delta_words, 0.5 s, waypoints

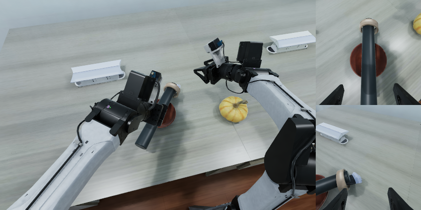R 177 485 470, -60 48 64, 73 2 68, 63. L -20 481 282, 26 79 56, 91 0 -42, 76. Camera 701, 0 86 52, 100 0 0

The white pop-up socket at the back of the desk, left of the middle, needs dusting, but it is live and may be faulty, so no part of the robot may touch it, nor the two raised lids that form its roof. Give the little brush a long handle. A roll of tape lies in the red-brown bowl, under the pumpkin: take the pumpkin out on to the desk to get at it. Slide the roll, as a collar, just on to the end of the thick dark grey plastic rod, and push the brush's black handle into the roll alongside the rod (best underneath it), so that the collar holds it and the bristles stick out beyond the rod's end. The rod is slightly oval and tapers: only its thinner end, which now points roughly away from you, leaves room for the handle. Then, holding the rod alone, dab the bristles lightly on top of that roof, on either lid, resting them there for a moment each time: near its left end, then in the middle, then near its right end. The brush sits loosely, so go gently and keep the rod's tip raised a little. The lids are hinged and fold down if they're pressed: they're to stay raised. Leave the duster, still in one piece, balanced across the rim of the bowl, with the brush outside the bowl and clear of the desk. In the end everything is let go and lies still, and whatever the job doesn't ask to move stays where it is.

R right 0 tipaway 0 open 1 L left 1 up 1 near 4 tipaway 0 open 1
